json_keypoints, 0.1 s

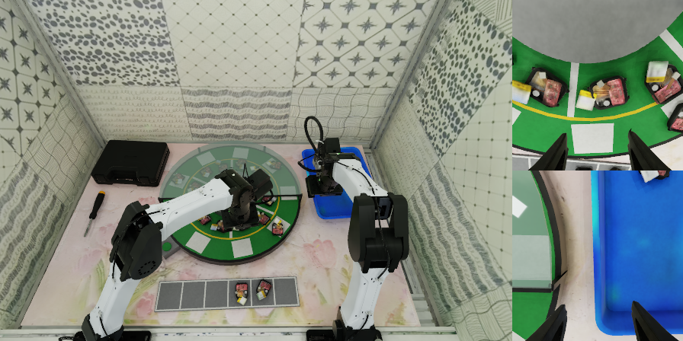R 436 -289 88, 29 2 -96, 9 -100 0, 61. L 311 -27 85, 12 0 -99, 20 -98 3, 56. Camera -110 -61 874, 63 -1 -77, -1 -100 1
{"right": {"points": [401.0, -291.8, 202.8, 432.2, -248.9, 87.9, 439.8, -329.2, 88.2]}, "left": {"points": [296.5, -26.1, 204.5, 318.3, -64.0, 86.4, 303.0, 10.7, 84.2]}}

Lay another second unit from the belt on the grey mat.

{"right": {"points": [422.8, -327.9, 196.3, 454.7, -281.2, 82.9, 466.4, -361.4, 82.2]}, "left": {"points": [305.4, -21.2, 207.0, 323.2, -55.4, 87.2, 307.2, 18.7, 87.7]}}
